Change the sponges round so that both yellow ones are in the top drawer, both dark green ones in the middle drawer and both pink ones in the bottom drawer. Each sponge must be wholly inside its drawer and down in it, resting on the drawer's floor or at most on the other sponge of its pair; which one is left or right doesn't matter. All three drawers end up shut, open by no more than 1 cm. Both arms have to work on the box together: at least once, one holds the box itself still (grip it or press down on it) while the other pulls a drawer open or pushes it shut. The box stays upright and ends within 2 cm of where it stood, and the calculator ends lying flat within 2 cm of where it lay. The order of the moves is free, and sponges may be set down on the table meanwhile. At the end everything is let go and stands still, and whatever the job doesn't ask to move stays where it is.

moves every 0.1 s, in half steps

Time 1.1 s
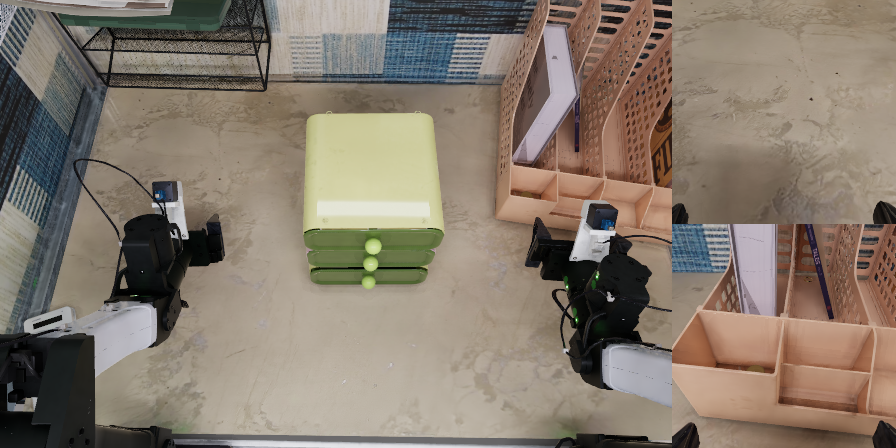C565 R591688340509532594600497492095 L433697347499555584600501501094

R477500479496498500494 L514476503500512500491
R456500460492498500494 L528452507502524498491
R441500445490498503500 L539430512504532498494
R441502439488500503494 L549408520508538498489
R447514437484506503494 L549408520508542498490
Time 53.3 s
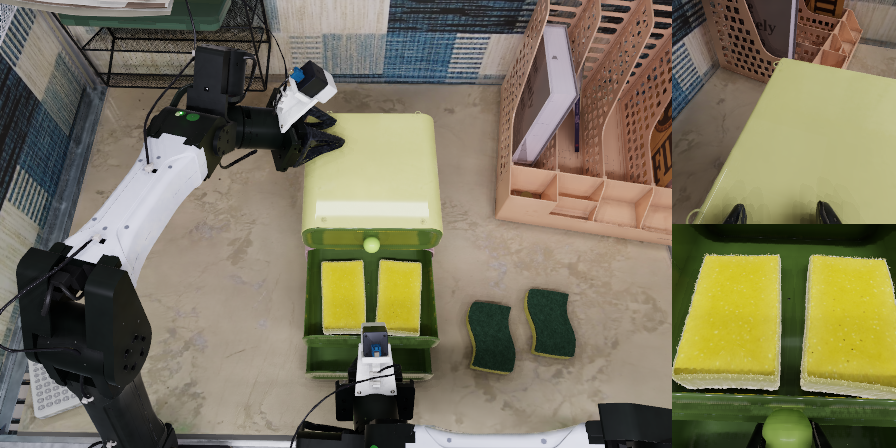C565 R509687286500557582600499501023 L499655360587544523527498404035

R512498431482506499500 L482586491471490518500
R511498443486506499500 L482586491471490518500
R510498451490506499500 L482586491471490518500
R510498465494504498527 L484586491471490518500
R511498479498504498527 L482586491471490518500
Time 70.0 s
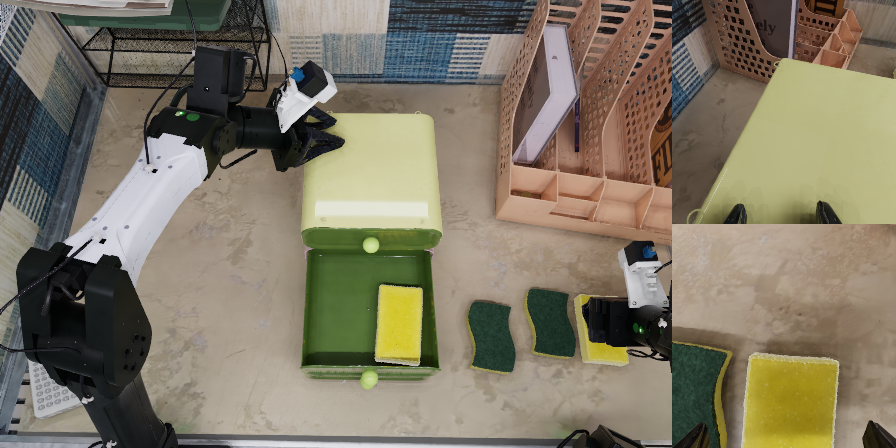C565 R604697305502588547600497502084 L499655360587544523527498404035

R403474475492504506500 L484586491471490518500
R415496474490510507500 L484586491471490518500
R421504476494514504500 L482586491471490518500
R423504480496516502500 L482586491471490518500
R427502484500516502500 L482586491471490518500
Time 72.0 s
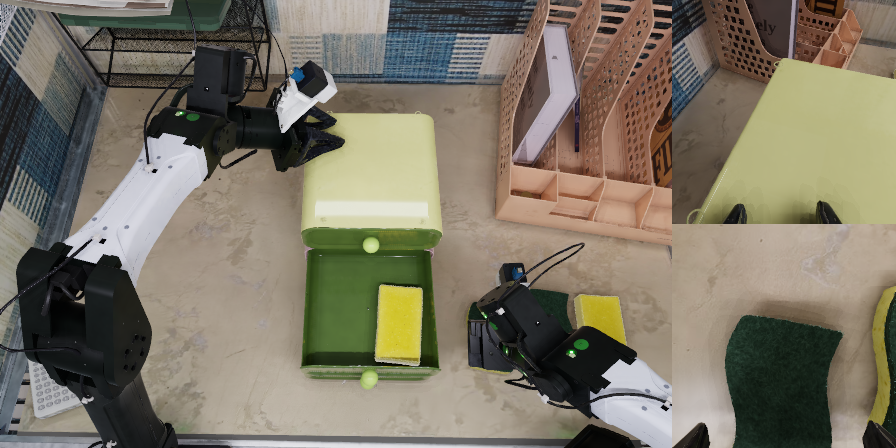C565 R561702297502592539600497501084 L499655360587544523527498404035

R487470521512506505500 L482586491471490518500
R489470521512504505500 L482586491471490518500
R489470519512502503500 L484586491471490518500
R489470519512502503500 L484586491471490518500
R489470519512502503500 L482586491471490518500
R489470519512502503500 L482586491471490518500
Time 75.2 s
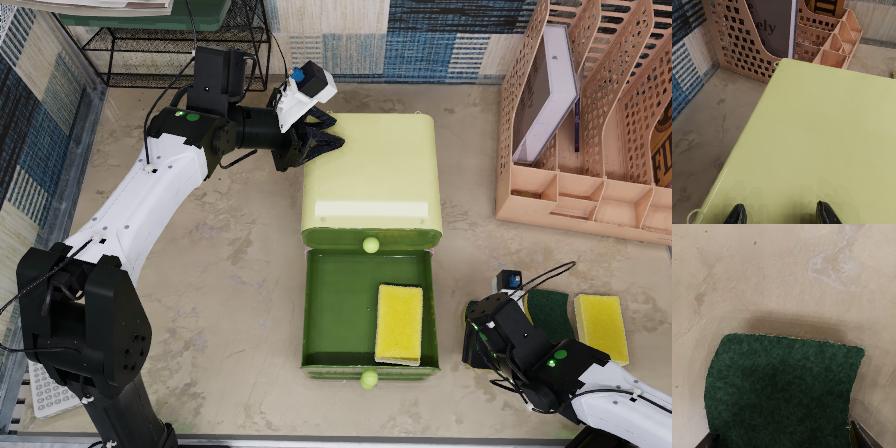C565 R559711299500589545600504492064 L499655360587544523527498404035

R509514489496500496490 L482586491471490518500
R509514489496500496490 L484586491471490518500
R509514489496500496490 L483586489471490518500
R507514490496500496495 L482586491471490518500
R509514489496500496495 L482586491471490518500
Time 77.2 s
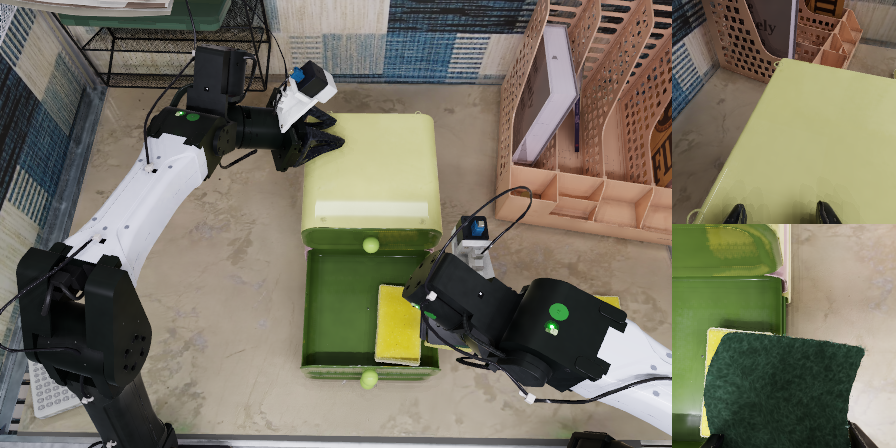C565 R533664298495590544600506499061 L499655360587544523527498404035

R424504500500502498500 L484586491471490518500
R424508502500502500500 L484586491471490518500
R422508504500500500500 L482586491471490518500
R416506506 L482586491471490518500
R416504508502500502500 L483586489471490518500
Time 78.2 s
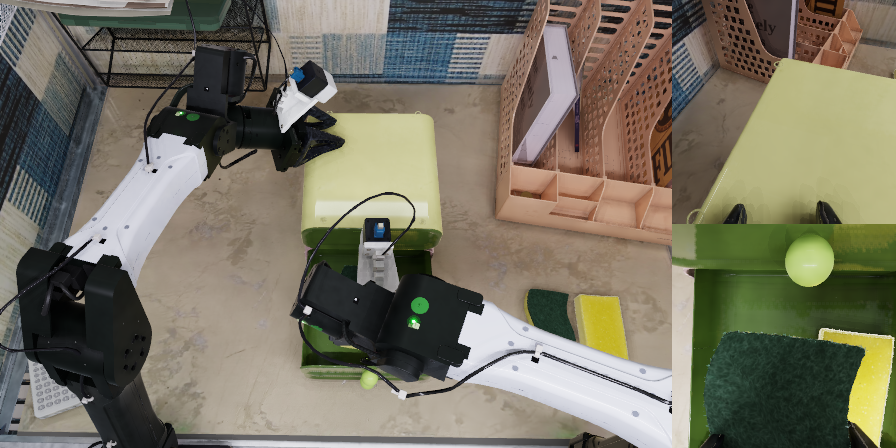C565 R506667299492590543600508502061 L499655360587544523527498404035

R470506504 L482586491471490518500
R478504503500500498500 L484586491471490518500
R482504503 L482586491471490518500
R482504503 L482586491471490518500
R482506501500498496500 L484586491471490518500
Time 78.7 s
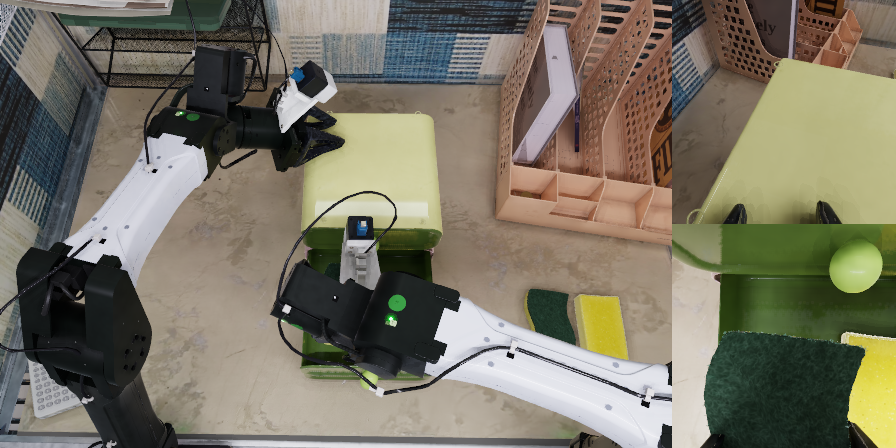C565 R501667299491590544600509502061 L499655360587544523527498404035

R484508499 L484586491471490518500
R490508499 L482586491471490518500
R496506498 L482586491471490518500
R500506500 L482586491471490518500
R500506500 L482586491471490518500
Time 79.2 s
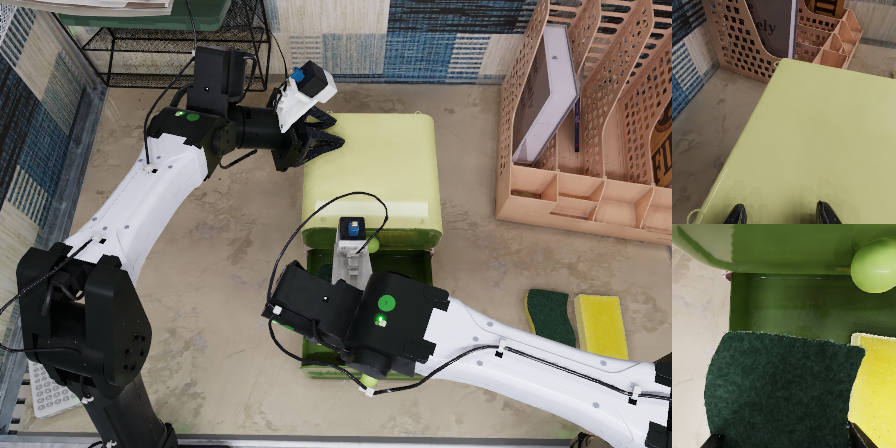C565 R499667299491590543600509502061 L499655360587544523527498404035

R502506500 L482586491471490518500
R504504498 L482586491471490518500
R504504498 L484586491471490518500
R504504498 L482586491471490518500
R504504500 L482586491471490518500
R504504500 L483586489471490518500
R504504500 L484586491471490518500
R504504500 L482586491471490518500
R504504500 L482586491471490518500
R504504500 L482586491471490518500
L484586491471490518500
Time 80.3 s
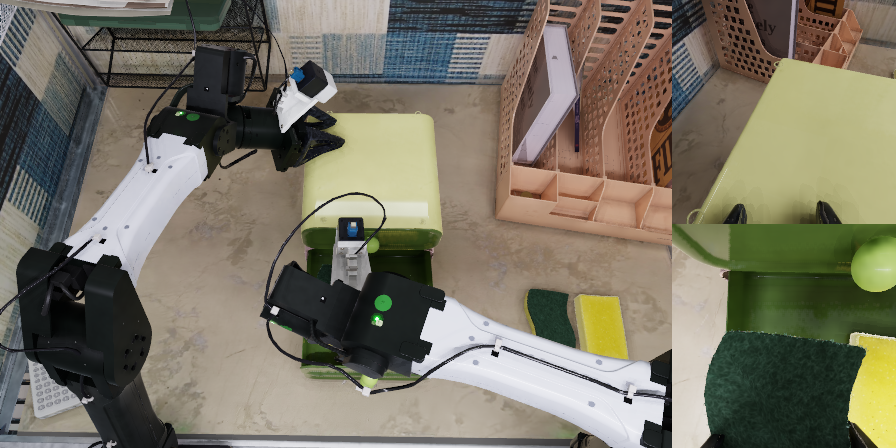C565 R499668299492590543600508502061 L499655360587544523527498404035

L482586491471490518500
L482586491471490518500
L484586491471490518500
R496530504 L482586491471490518500
R493558510 L482586491471490518500
R491570511 L482586491471490518500
R493584510 L482586491471490518500
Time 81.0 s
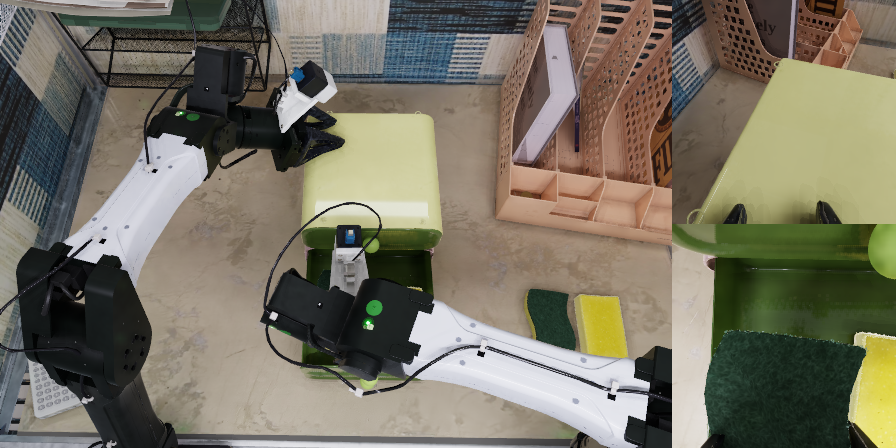C565 R499674299494590543600506502061 L499655360587544523527498404035

R491586514 L482586491471490518500
R495588512 L482586491471490518500
R495588510 L482586491471490518500
R496570508502500506500 L482586491471490518500
R498554506502500506500 L482586491471490518500
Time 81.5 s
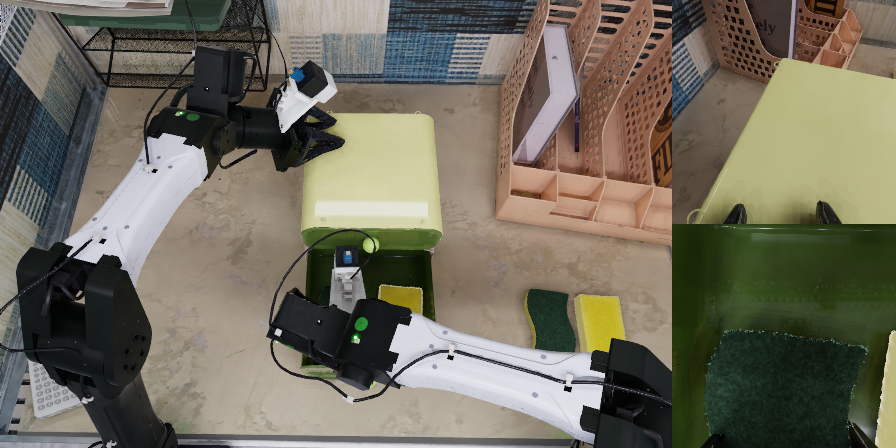C565 R499690299495590543600505502061 L499655360587544523527498404035

R498530508502500506514 L482586491471490518500
R498518508502500506513 L482586491471490518500
R500514506500500504508 L482586491471490518500
R504512504 L482586491471490518500
R506512502 L484586491471490518500
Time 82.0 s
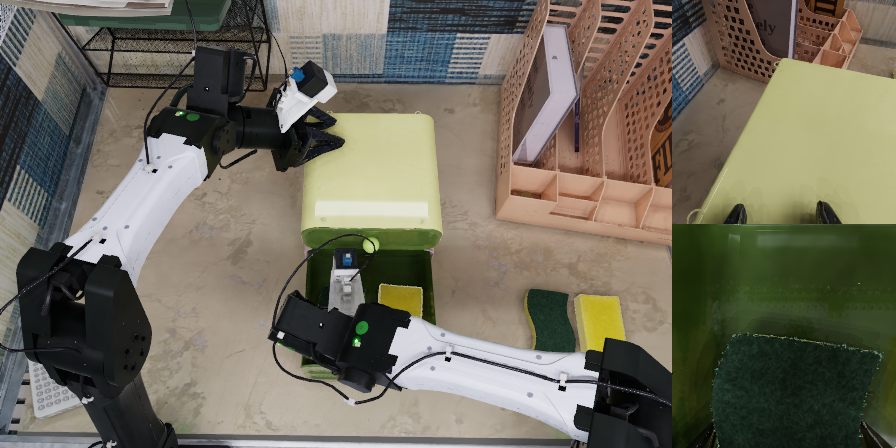C565 R498691300492589544600508502073 L499655360587544523527498404035

R508512502 L482586491471490518500
R516494497 L482586491471490518500
R522478493 L482586491471490518500
R526452491 L484586491471490518500
R526426493 L484586491471490518500
R518394495 L482586491471490518500
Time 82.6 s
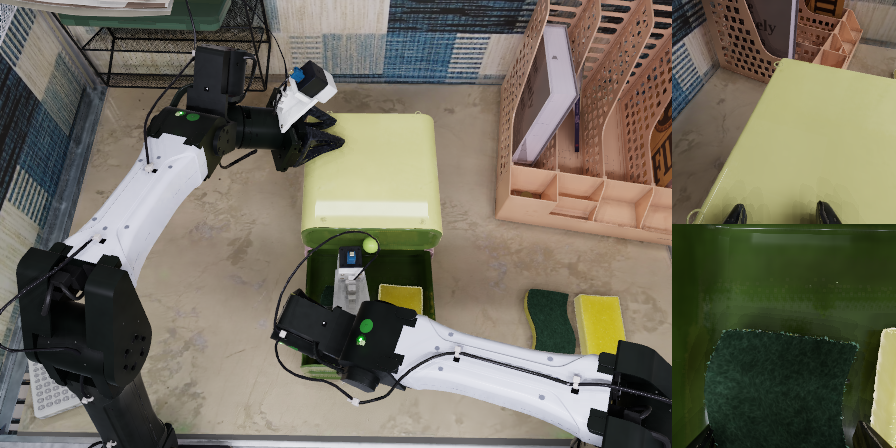C565 R500687299494590543600506502073 L499655360587544523527498404035

R514376497 L482586491471490518500
R544400496500502494500 L482586491471490518500
R572432494497502484500 L484586491471490518500
R588464493497502478500 L484586491471490518500
R584482498497504478505 L482586491471490518500
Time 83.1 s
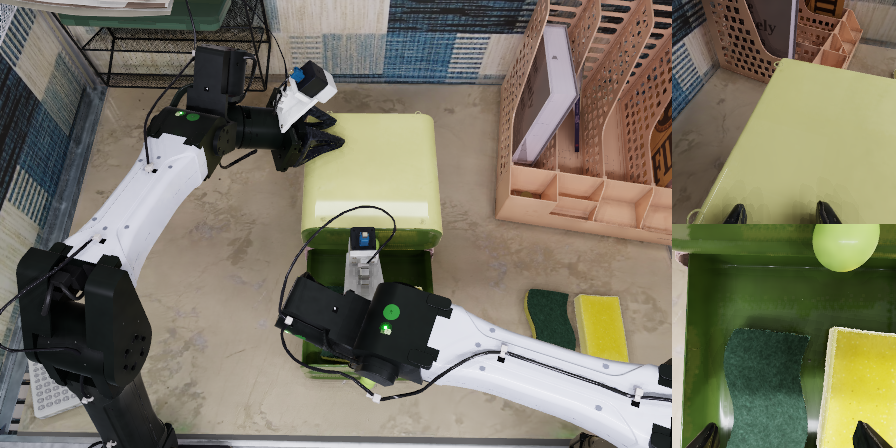C565 R504672298496590544600504502073 L499655360587544523527498404035

R572488504499504482505 L482586491471490518500
R564494505499502486500 L482586491471490518500
R558498503499502486500 L484586491471490518500
R554500501499500488500 L484586491471490518500
R546500502499500490500 L484586491471490518500
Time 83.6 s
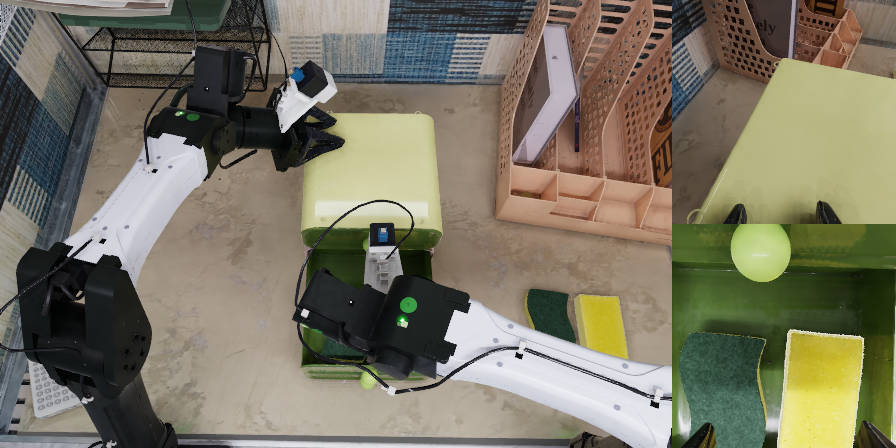C565 R513671299504590544600496500077 L499655360587544523527498404035

R544500500500500492500 L482586491471490518500
R542498502502502492500 L482586491471490518500
R540498502502502492500 L482586491471490518500
R536498502500502494500 L484586491471490518500
R532498502 L482586491471490518500
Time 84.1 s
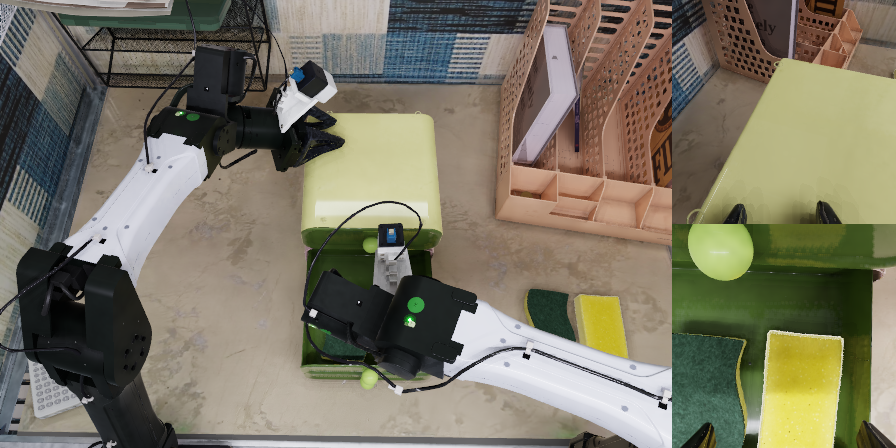C565 R516671299507590544600492500077 L499655360587544523527498404035

R528498501 L484586491471490518500
R524498499 L483586489471490518500
R522498499 L482586491471490518500
R522498499 L482586491471490518500
R522498499 L484586491471490518500
R522498499 L482586491471490518500
R522498499 L482586491471490518500
R522498499 L483586489471490518500
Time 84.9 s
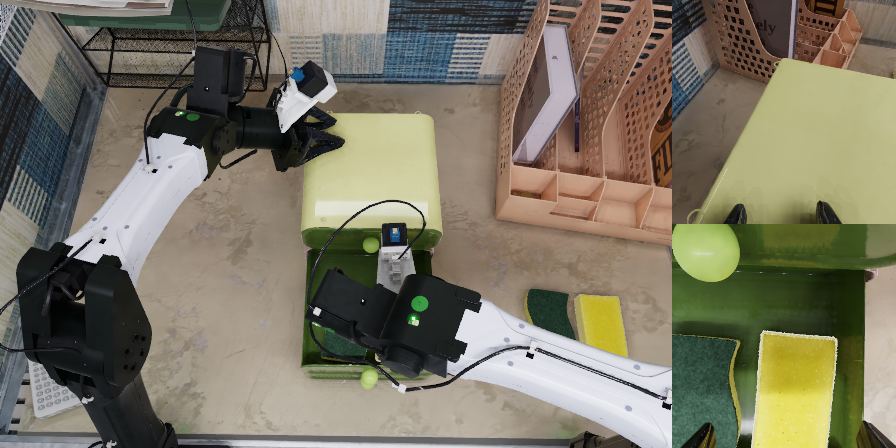C565 R518671299508590544600492499077 L499655360587544523527498404035

R518496499 L482586491471490518500
R510498499 L482586491471490518500
L482586491471490518500
R502504500 L482586491471490518500
L484586491471490518500
L482586491471490518500
R500528506500508502500 L482586491471490518500
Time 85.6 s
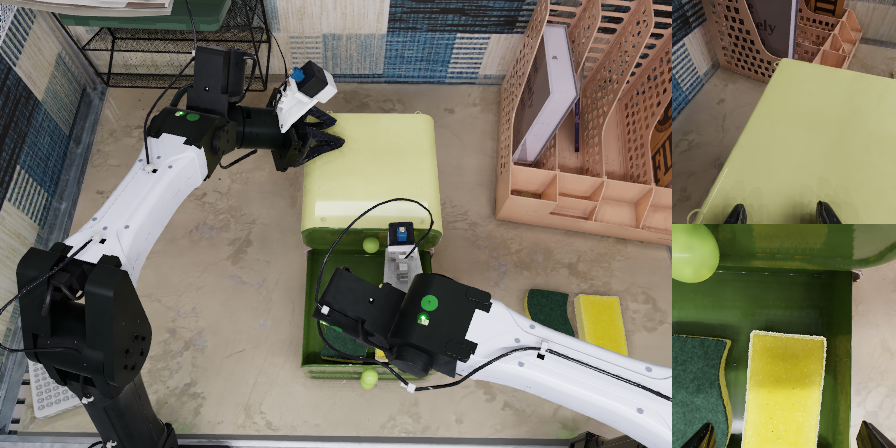C565 R519671299509590544600491499077 L499655360587544523527498404035

R499554510502516508500 L484586491471490518500
R497572510502514508500 L482586491471490518500
R489568511505512510500 L482586491471490518500
R479548511505506512500 L482586491471490518500
R479540513505506512500 L482586491471490518500
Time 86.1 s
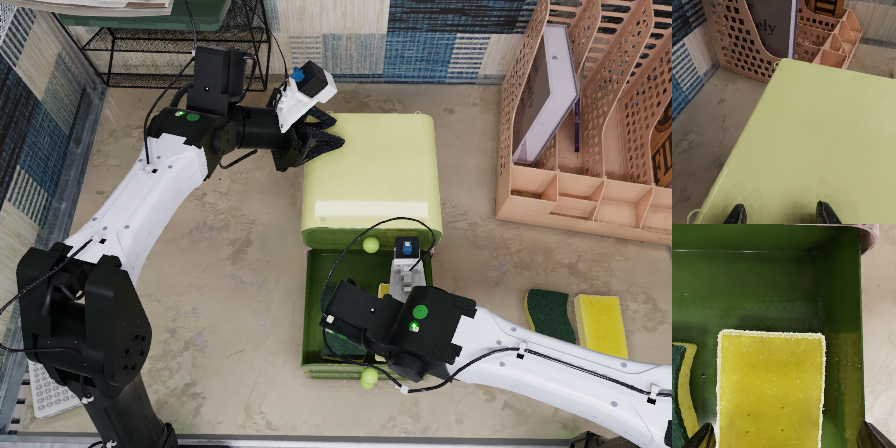C565 R522682300512589544599489494077 L499655360587544523527498404035

R482538509503504510500 L482586491471490518500
R482544501499504510500 L482586491471490518500
R484550493492502508500 L482586491471490518500
R483556485488502507500 L482586491471490518500
R485564479484502507500 L482586491471490518500
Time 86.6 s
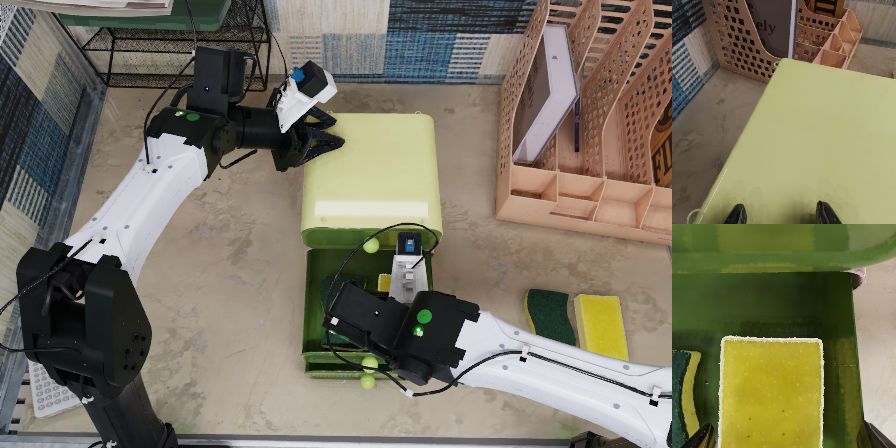C565 R522681304511584553599492492077 L499655360587544523527498404035

R485564475480502507500 L482586491471490518500
R482570471476500505500 L482586491471490518500
R482578467474500503500 L484586491471490518500
R482582467472500503500 L482586491471490518500
R482580465470500506500 L482586491471490518500
